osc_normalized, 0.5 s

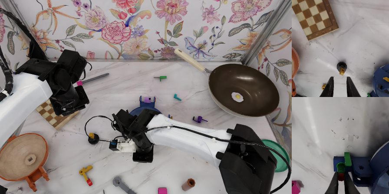R 209 7 43, -1 0 -100, 100 -6 -1, 12. L 328 247 173, 22 14 -97, 50 -86 -1, 22. Camera 8 8 696, 58 -1 -81, 0 -100 1

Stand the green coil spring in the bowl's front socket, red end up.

[-0.024, 0.001, -0.026, 0.000, 0.000, 0.000, 1.00, -0.001, -0.003, 0.000, -0.005, 0.001, -0.001, 0.54]
